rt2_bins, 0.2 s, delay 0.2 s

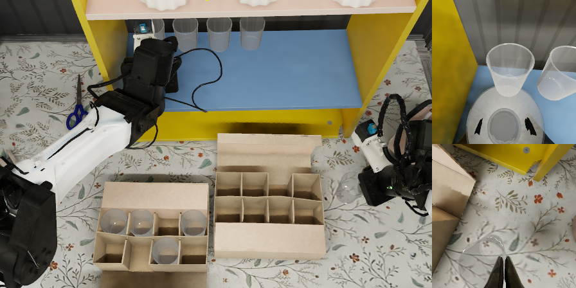R 329 -314 74, 41 19 -89, 41 -91 -1, 4. L 553 119 174, 87 9 -48, 9 -100 -1, 45. Camera 2 -8 869, 46 0 -89, -1 -100 0

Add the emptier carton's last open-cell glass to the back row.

0 128 128 128 128 128 128 255 128 128 128 128 128 128 146
